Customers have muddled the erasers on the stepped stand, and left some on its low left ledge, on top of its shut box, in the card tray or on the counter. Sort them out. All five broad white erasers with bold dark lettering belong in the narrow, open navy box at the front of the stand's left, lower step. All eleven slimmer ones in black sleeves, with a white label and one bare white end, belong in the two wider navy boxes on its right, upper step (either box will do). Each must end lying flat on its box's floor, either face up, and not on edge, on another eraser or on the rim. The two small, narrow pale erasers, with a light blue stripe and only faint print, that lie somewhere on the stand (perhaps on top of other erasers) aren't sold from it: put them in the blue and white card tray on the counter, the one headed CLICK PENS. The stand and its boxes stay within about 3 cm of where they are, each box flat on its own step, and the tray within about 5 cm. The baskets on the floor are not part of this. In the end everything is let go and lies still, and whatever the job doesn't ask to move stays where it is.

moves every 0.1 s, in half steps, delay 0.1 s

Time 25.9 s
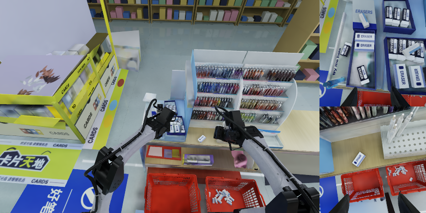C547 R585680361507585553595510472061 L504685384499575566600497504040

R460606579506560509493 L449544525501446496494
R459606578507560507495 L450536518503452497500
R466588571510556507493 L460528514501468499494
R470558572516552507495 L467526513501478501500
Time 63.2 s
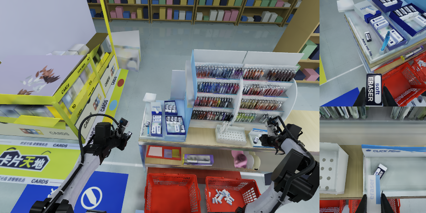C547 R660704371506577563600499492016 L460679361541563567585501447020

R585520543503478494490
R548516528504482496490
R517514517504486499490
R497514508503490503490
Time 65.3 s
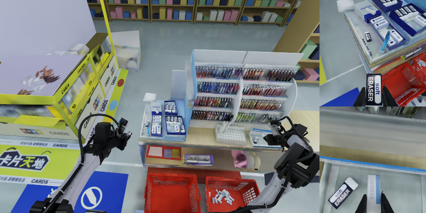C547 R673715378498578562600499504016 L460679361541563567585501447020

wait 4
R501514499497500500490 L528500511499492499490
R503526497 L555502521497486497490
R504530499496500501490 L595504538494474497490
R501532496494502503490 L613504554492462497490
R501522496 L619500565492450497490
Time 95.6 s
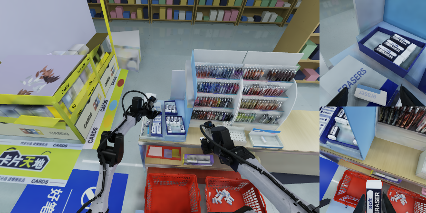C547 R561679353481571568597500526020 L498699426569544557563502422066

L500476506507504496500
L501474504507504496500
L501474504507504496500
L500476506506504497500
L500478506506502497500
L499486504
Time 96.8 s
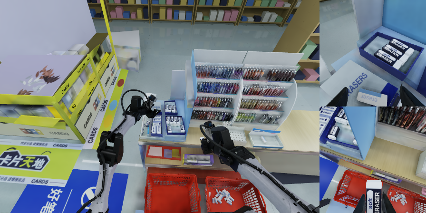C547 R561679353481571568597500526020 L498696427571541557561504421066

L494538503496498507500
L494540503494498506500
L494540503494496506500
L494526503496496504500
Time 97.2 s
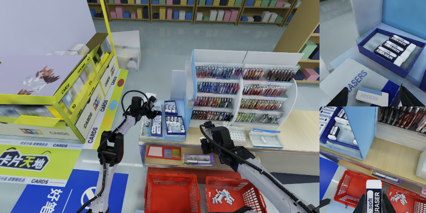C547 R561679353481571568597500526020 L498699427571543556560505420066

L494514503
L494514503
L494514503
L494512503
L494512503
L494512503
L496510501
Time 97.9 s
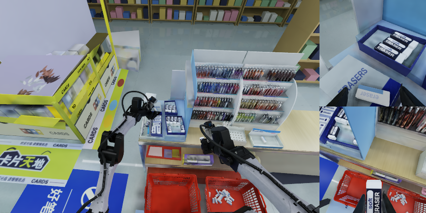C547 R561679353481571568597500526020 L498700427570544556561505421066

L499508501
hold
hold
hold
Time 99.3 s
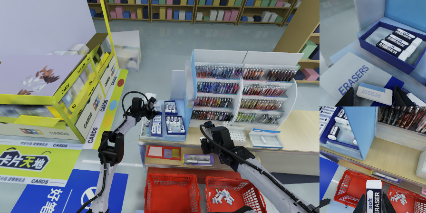C547 R561679353481571568597500526020 L498702427569545557562505421049

L500498500500500500490
L500498500500500500490
L500498500500500500490
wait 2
L500466500507500499490
L500436500511500497490
L500408497516500496490
L500380497520500494490
L500370494521500496490
L500372492518500496490
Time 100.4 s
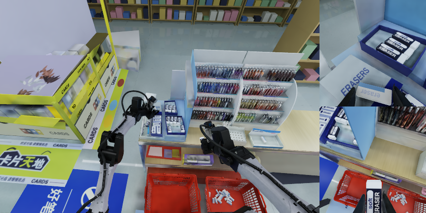C547 R561679353481571568597500526020 L498698427569543558562506422046

L528400466511508497490
L558426442506514500490
L591444410501522501490
L622458382497528503490
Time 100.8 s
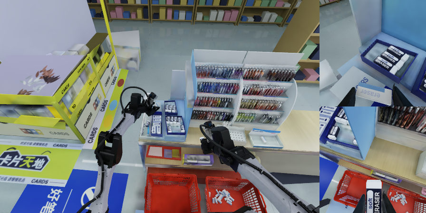C547 R561679353481571568597500526020 L502688422571542557559508420046

L618474383494530503490
L598484397494526503490
L554492435496516501490
L520496463497510500490
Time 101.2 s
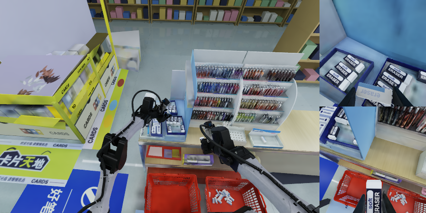C547 R561679353481571568597500526020 L520689408577546545547506412046

L501496482
L500500483497504500490
L500508483
L500512486
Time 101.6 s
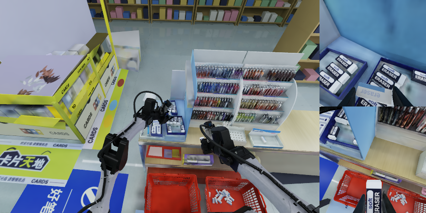C547 R561679353481571568597500526020 L521690406577546543546506411046

L500518486494504500490
L501522487494504500490
L501520487494504500490
L501520487494504500490
L501520487494504500490
L501520487494504500490
L501520487494504500490
L500520489494502500490
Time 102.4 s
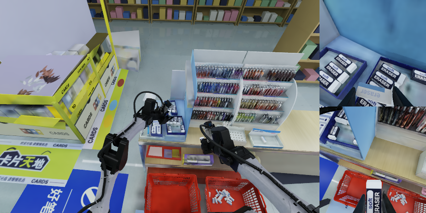C547 R561679353481571568597500526020 L521691406577547543546505411046

L500514492
L500508494
hold
L500496500
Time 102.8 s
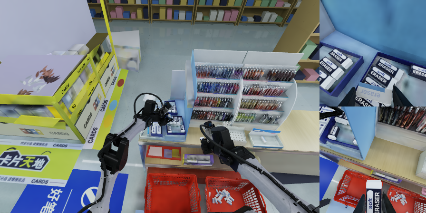C547 R561679353481571568597500526020 L521694404578548541545503411046

L501492501
L501492501
L501494501
L501494501
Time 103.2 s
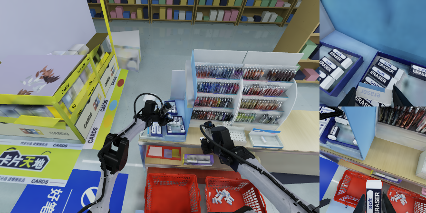C547 R561679353481571568597500526020 L521694404578548541545503411046

L500494500
L500494500
L500494500
L500496500
L500496500
L500496500
L500496500
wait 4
L499504501500500503490
L497512503500498506490
L497518503
L496524504499498504490
L496528504
L497530503497498506490
L497530503497498506490
L497530503497498506490
L496530504497498506490
L496528504
L497528503
L499522501
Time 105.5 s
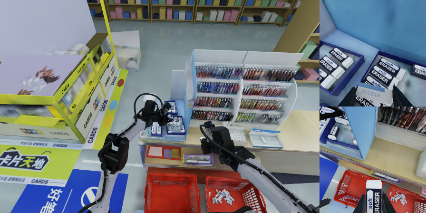C547 R561679353481571568597500526020 L521695405577549541546503411046

L497512500
hold
hold
hold
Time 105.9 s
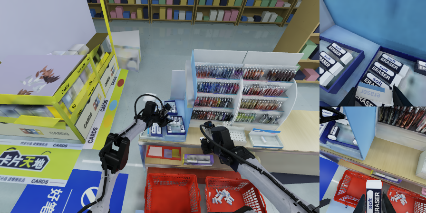C547 R561679353481571568597500526020 L520697405576551541546503411046

L501498499499502499514
L501498499499502499513
L503496500501502499509
L503496500
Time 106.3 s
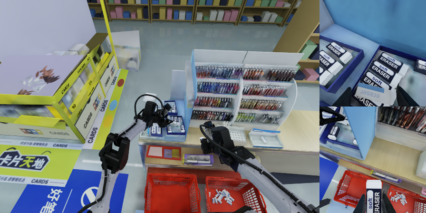C547 R561679353481571568597500526020 L520698405576551541546503411057

L503496500
L503496500
L503496500
L503496500
L503466500506500497500
L501438501510500496500
L499410499516500493500
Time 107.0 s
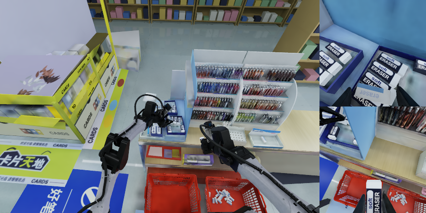C547 R561679353481571568597500526020 L520698405576551540545503411057

L499382499520500492500
L499370496521500490500
L499368493521500490500
R475504508497504497490 L472392477516492493500
R446508517496508496490 L446418463507486496500
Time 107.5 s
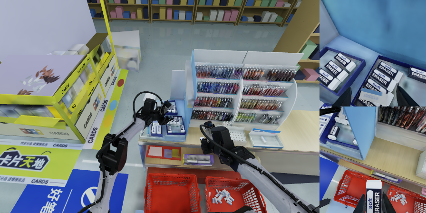C547 R560679352481571568596500526020 L520688404577547543545507411057

R411512535494518491490 L413442440500476500500
R397510549494528489490 L386456436494466503500
R399510572494538486490 L369460433493460504500
R409508590496544487490 L364458434493458504500
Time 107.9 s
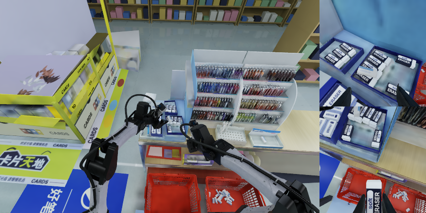C547 R543683356486576563597496526020 L509684393573549548552505415057

R446502621497546489490 L364456434493458504500
R474496641497544492490 L366460433493458504500
R498496634499538496490 L369472425491458506500
R515500623500532497490 L372482419490458507500
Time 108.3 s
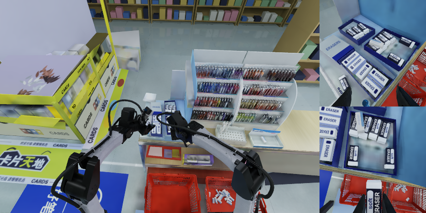C547 R530686373502581558599490510020 L489680382562553557566503425057

R521512578499522496490 L376490415487460507500
R515518544499514496490 L376492415490460507500
R513524518497508494490 L391494425493464507500
R510524516499506493490 L405496433494468506500
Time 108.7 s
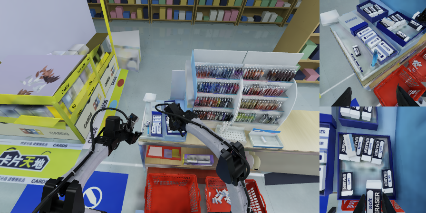C547 R531687384508583556599490501020 L470679367549560563578501438057

R511526514499506493490 L438498457496478504500
R511528514499506493490 L463500477497484503500
R511526514499506493490 L480500489499490501500
R511526514499506493490 L483502489499490501500
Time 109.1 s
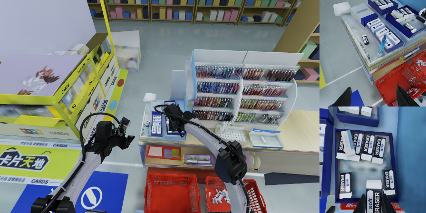C547 R530691384509584554599488501020 L462678362543562566583502444057

R511522514500506494490 L483502489499490501500
R511514514500506494490 L483502489499490501500
R511510514501506496490 L486498494499492501500
R511508514501506496490 L490498496
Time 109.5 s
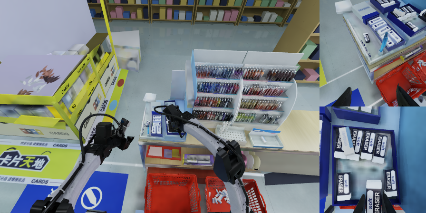C547 R530692384510584553599488501020 L461679361541562567584502446057

R513508513501506496490 L496500499
R513508513501506496490
R511506511501506496490
R511502509
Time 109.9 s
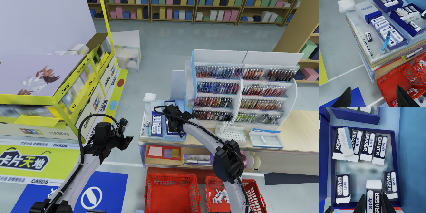C547 R531693385511584553599487500020 L460679361540563567585502448057

R508500506
R506498503
hold
hold
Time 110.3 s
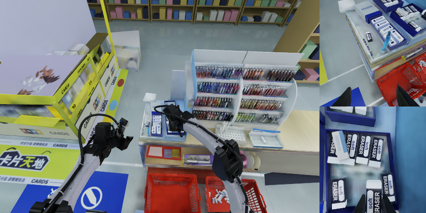C547 R532693386513583554599486498020 L460679361540563567585502448057

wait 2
R500512500
R500522500497500497490
R501530499496500496490
R501538499493500496490
R501530499494500497490
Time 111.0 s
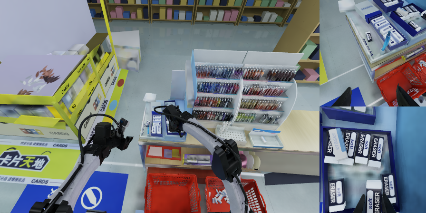C547 R532696386514584553599484499020 L460679361540563567585502448057

R500524500
R500512500
R500508500
R500506500
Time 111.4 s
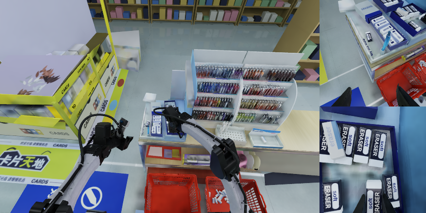C547 R532698386515585551599483499020 L460679361540563567585502448057

R500506500
R500506500
R500506500
R499506499
R500506497
R500506497
R501508496
R501508496
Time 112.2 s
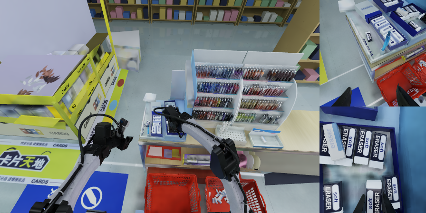C547 R532698387515584552599484499020 L460679361540563567585502448057

R501506496
hold
hold
hold
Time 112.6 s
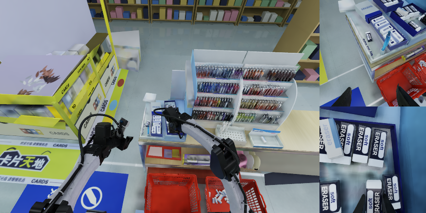C547 R532700386515585551599483499020 L460679361540563567585502448057

hold
hold
R497496500
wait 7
R499496501500500500514
R499496501500500500513
R499496501500500500509
hold
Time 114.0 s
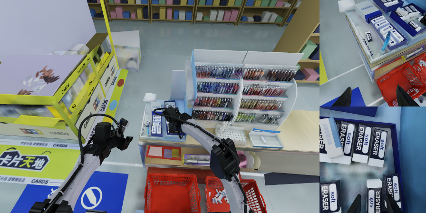C547 R532699386515585551599483499032 L460679361540563567585502448057

hold
hold
hold
hold
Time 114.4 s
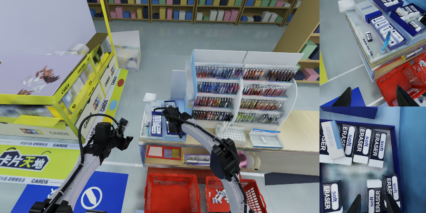C547 R532699386515585551599483499032 L460679361540563567585502448057

R500480500504500501500
R500454500508500506500
R501432499514500509500
R503408497517500511500
R503400494518500513500
R504404493517500511500
R484428499518492510506
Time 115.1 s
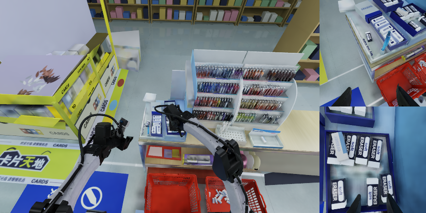C547 R532692386512583555599487498032 L460679361540563567585502448057

R463446503520486509506
R453454521524476510510
R450462530525468509507
R459472541524462507500
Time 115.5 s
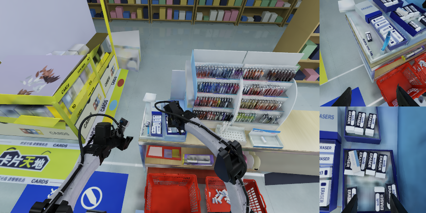C547 R527686392504576565600494501042 L460679361540563567585502448057

R469480548523460506500
R477492542520462503500
R491508540514466500500
R497526517503476494492
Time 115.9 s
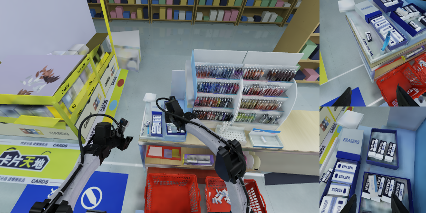C547 R520682401487565575599500517043 L460679361540563567585502448057

R496538501497482492492
R494548494494488491492
R496552496492492491500
R499552496492494491500
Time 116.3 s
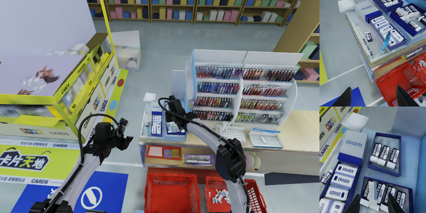C547 R520684404483564575597499524033 L460679361540563567585502448057

R499548496493496493500
R500538494494496494500
R500536494494496494500
R500532494496496496500
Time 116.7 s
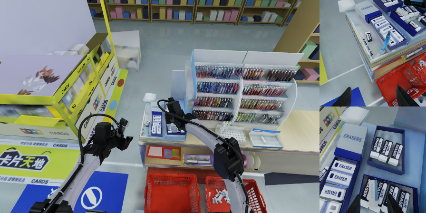C547 R520688404483566574597498524033 L460679361540563567585502448057

R500530494496496496500
R501524493496496496500
R501524493496496496500
R500524494496496496500
R500524494496496496500
R500522494
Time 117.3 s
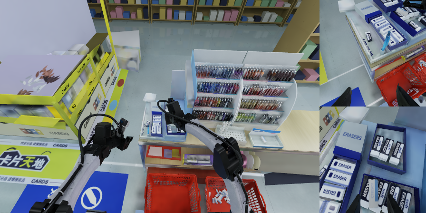C547 R520689404484567573597497524033 L460679361540563567585502448057

R501516496
R500506497
hold
hold
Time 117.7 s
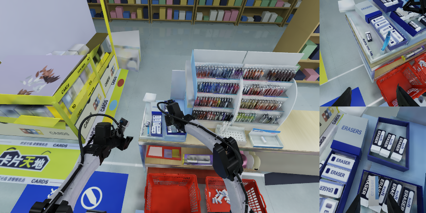C547 R520692403484568571597496526033 L460679361540563567585502448057

hold
R501508501
R501518501499500499500
R501528501496500496500
R501532501496500496500
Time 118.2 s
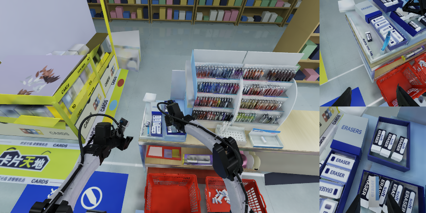C547 R520694403484568571596496526033 L460679361540563567585502448057

R501526501
R501516501497500497500
R501506501
hold
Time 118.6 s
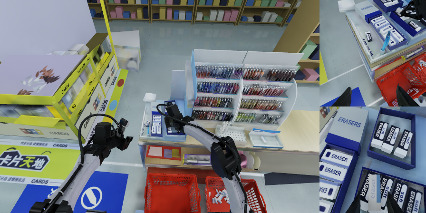C547 R520697403484570570596495526033 L460679361540563567585502448057

hold
hold
hold
hold
